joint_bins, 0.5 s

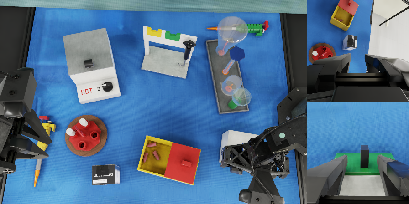R joints 24 -9 49 19 45 -70, -148 -238 73, -25 1 -97, 16 99 -3, 35. L joints -25 -38 32 -1 58 -39, -125 206 295, -27 -55 -79, -91 -13 40, 26. Camera -180 4 819, 27 0 -96, 3 -100 1

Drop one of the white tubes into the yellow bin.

106 139 95 132 145 128 135 94 129 127 128 128 128 97
